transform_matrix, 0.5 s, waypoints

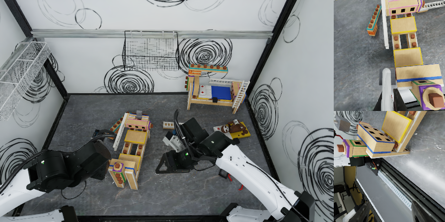R 145 -55 233, -11 69 -72, 29 -67 -69, 56. L 174 174 255, 60 -8 -80, -24 -97 -8, 10. Camera -131 -49 897, 64 -2 -77, -1 -100 1
right matrix: 0.950 0.292 -0.111 0.145 0.285 -0.667 0.688 -0.055 0.127 -0.686 -0.717 0.233; gripper: 0.056
left matrix: 0.762 -0.240 0.601 0.174 -0.241 -0.967 -0.081 0.174 0.601 -0.083 -0.795 0.255; gripper: 0.010

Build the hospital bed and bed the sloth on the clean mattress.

right matrix: 0.949 0.295 -0.110 0.146 0.287 -0.663 0.691 -0.055 0.131 -0.688 -0.714 0.233
left matrix: 0.685 -0.164 0.710 0.168 -0.103 -0.986 -0.129 0.178 0.721 0.015 -0.693 0.237; gripper: 0.000
